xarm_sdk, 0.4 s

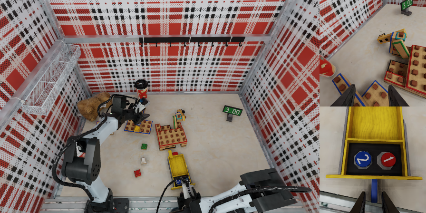R 58 -62 23, 61 11 -79, 20 -98 2, 25. L 434 134 181, 51 -69 -51, -84 -52 -15, 47. Camera -122 57 899, 64 0 -77, -1 -100 -1
right.set_servo_cartesian([58.1, -61.5, 22.8, 178.4, -37.9, 12.7])
right.set_gripper_position(227)
left.set_servo_cartesian([433.9, 134.5, 180.9, -163.4, -57.9, -72.6])
left.set_gripper_position(437)

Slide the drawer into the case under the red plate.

right.set_servo_cartesian([66.3, -61.3, 26.4, 179.9, -58.2, 9.7])
right.set_gripper_position(229)
left.set_servo_cartesian([434.0, 134.4, 180.7, -163.6, -57.9, -72.4])
left.set_gripper_position(440)
